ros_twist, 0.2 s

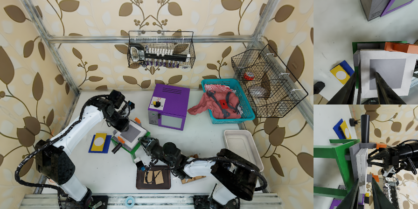R 246 45 170, 58 81 -10, 6 8 99, 25. L 322 139 177, 17 -18 -97, -60 -80 5, 40. Camera -123 -40 907, 63 1 -78, 0 -100 -1

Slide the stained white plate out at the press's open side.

right_twist: {linear: {x: 0.003, y: -0.003, z: -0.010}, angular: {x: 0.00, y: 0.04, z: -0.04}}
right_gripper: {position: 0.024}
left_twist: {linear: {x: 0.009, y: -0.005, z: 0.000}, angular: {x: -0.03, y: -0.03, z: 0.00}}
left_gripper: {position: 0.040}
